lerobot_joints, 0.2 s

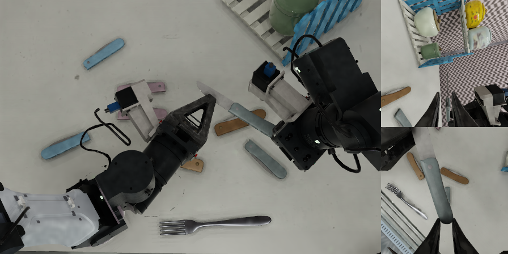R joints 30 74 60 -56 -9 -13, 227 -135 142, 20 31 -93, 74 -67 -7, 19. L joints -58 96 26 67 -22 -79, 275 -19 152, 80 -59 -6, -8 -20 98, 20. Camera -2 -3 853, 32 1 -95, 1 -100 -1
{"right_j1.pos": 30.2, "right_j2.pos": 74.1, "right_j3.pos": 59.6, "right_j4.pos": -55.6, "right_j5.pos": -9.2, "right_j6.pos": -13.1, "right_grip.pos": 21, "left_j1.pos": -58.2, "left_j2.pos": 96.4, "left_j3.pos": 25.8, "left_j4.pos": 67.0, "left_j5.pos": -21.9, "left_j6.pos": -78.5, "left_grip.pos": 21}

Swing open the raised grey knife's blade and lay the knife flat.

{"right_j1.pos": 30.6, "right_j2.pos": 72.8, "right_j3.pos": 58.8, "right_j4.pos": -54.1, "right_j5.pos": -8.0, "right_j6.pos": -13.6, "right_grip.pos": 0, "left_j1.pos": -58.6, "left_j2.pos": 94.9, "left_j3.pos": 24.5, "left_j4.pos": 67.4, "left_j5.pos": -22.0, "left_j6.pos": -79.3, "left_grip.pos": 21}
